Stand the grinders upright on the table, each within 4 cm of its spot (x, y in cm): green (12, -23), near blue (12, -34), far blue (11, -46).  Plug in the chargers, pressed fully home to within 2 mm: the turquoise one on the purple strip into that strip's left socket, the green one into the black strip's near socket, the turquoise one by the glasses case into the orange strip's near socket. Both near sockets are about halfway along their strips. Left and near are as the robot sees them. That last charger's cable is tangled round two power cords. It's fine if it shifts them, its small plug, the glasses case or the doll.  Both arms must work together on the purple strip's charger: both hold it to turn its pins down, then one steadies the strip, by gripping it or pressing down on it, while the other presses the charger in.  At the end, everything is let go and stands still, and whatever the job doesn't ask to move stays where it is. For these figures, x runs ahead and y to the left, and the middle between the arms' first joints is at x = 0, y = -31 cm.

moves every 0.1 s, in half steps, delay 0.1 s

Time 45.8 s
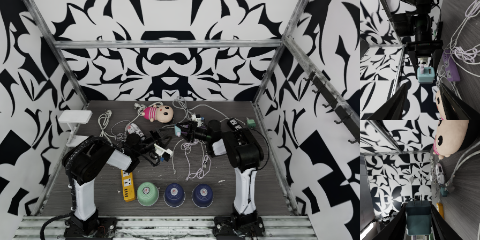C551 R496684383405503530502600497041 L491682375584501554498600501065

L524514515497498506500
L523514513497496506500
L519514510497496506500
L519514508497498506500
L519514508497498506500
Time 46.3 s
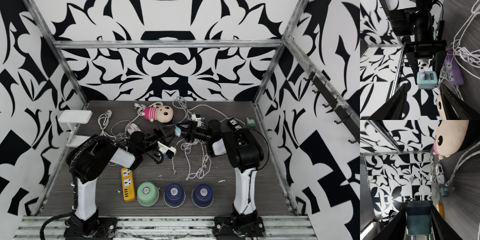C551 R496684383405503530502600497041 L495682377584501555498600501065

L519512508498498504500
L519512508498498504500
L513512506497498506500
L510512503497498506500
L506512499497498506500
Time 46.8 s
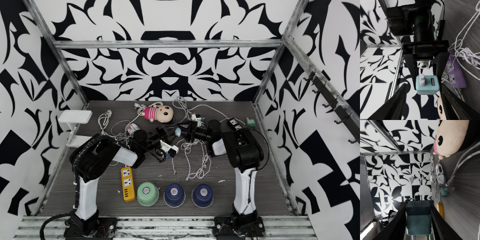C551 R496684383405503530502600497041 L497683379584501555498600500065

L506510499
L506510499
L506508499
L504506498
L502504500
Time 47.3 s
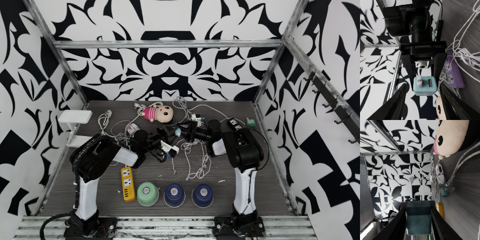C551 R496684383405503530502600497041 L498684379584503555496600499065

hold
hold
hold
hold
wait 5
L500496498500500498460
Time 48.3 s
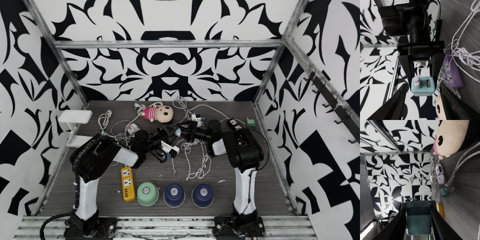C551 R496684383405503530502600497041 L498685379583504555495600499065

L500498498500500498460
L502498498500500498479
L500496498500500498485
L500496498500500498485
L500496500500500498485
